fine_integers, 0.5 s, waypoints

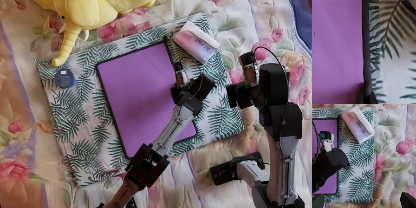R 275 -289 334, 50 1 -87, 0 -100 -1, 92. L 367 -152 31, 50 -1 -87, 1 -100 1, 9. Camera 206 7 1329, 9 -4 -100, -32 -95 0
27509,-28905,33356,-30226,62,-8044,9220,36673,-15242,3119,30288,138,8041,865

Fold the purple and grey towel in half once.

27518,-28906,33366,-30224,61,-8054,9220,37144,-13025,13813,26544,1421,6942,0
